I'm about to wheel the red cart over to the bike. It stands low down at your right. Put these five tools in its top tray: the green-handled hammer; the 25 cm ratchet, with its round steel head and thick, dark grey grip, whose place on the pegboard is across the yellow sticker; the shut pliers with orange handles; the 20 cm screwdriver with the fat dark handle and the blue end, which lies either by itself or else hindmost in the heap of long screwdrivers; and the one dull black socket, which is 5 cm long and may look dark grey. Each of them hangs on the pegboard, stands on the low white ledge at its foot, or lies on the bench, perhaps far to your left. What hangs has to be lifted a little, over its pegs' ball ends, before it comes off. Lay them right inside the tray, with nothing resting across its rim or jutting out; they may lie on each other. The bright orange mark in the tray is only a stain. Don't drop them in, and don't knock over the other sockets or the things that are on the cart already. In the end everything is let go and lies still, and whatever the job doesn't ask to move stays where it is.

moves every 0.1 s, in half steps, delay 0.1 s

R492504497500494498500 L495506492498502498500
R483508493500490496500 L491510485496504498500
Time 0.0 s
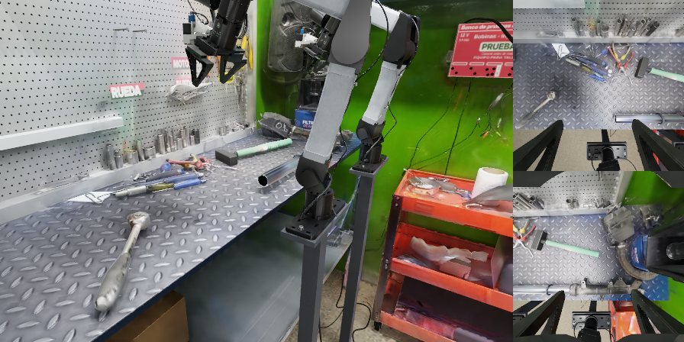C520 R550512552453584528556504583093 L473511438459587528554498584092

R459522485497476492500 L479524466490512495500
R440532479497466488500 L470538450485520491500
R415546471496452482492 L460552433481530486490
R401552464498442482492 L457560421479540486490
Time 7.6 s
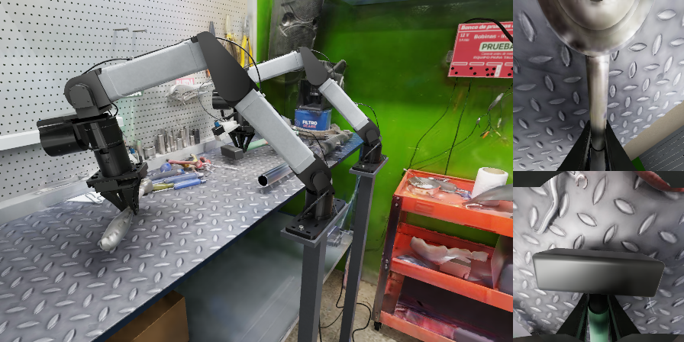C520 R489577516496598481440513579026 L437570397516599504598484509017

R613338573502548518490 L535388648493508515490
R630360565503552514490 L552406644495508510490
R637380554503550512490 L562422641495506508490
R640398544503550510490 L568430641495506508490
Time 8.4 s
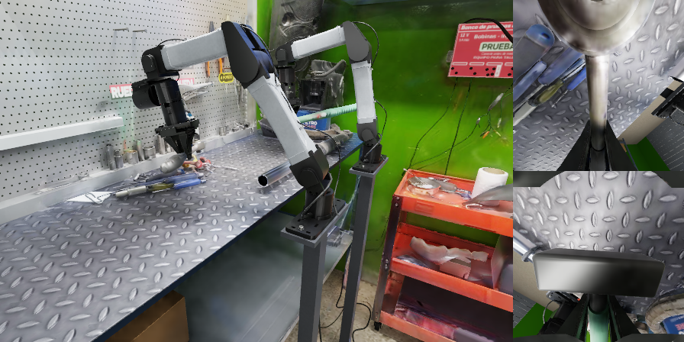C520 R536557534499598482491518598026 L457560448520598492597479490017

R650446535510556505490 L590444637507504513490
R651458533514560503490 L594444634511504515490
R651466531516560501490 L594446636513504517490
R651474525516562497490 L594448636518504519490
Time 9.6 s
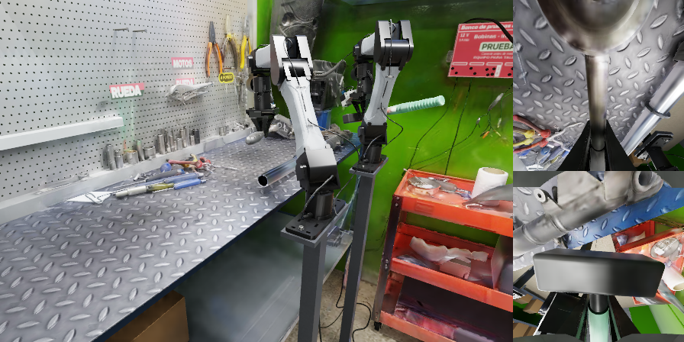C520 R609555542499599489589506545026 L510564511504600498594495465017

R635496484512558479490 L516536549517494509490
R637502478508560477490 L500544522511494507490
R638506476504560478490 L492548505504496506490
R640506472504560478490 L490540501502496504490
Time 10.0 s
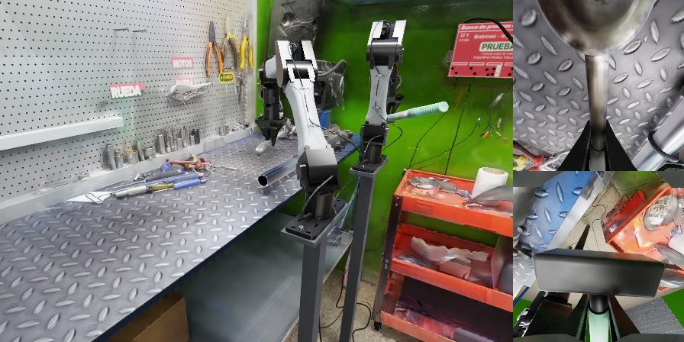C520 R630558539501600491600500507026 L513575517502600503594499466017

R644504470506562475490 L488528501
R650502467508564473490 L486516501504496504490
R656498467509566469490 L484510501502496502490
R659496462509568467490 L484500501
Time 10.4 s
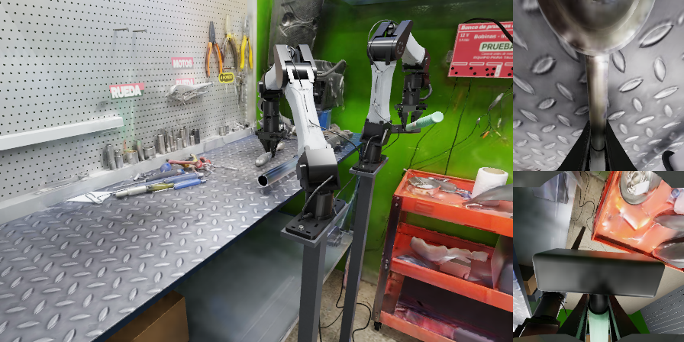C520 R653567533501600491594496466026 L513583515502600501594498467017

R659496456507570467490 L482500502502496502490
R654498451507572465490 L482500500
R654500449507572465490 L482498500
R650496447507574465490 L482498500
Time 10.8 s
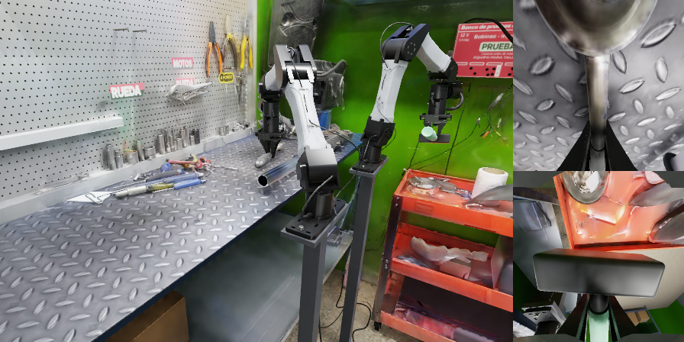C520 R674576525504600492573492433026 L513583515502600502594498467017

R648494445509574463490 L482498500
R644492448509576461490 L482498500
R640490450509578463490 L482498500
R635488454511578463490 L484498499
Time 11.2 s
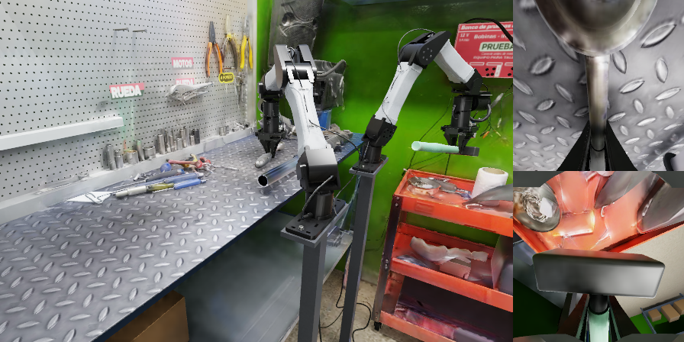C520 R689584518508599492546489412026 L513583515502600502594498467017

R633486459511580461490 L484498499
R627482463513580461490 L484498499
R625480465513580461490 L484498499
R622478469513582461490 L486498499
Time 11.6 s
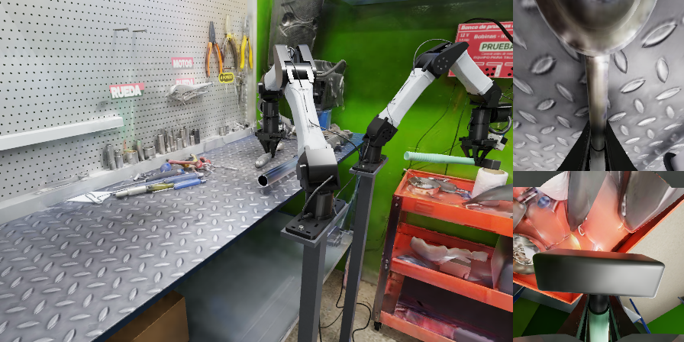C520 R704595513512599491503491400026 L513583515503600502595498467017

R618474470513582461490 L488498501
R614472474513584461490 L490498501
R612470474513584459490 L494498501
R606472477513580459490 L496498500
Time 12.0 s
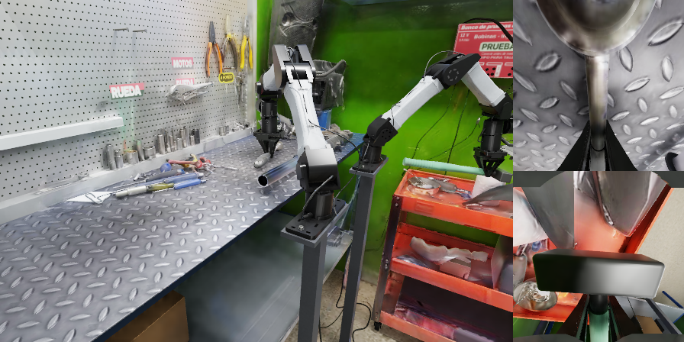C520 R714604511515598490464496407026 L512583515503600502595498468017

R600474477513576461490
R591488480509562465490
R585500481507550467490
R577516483503534470490
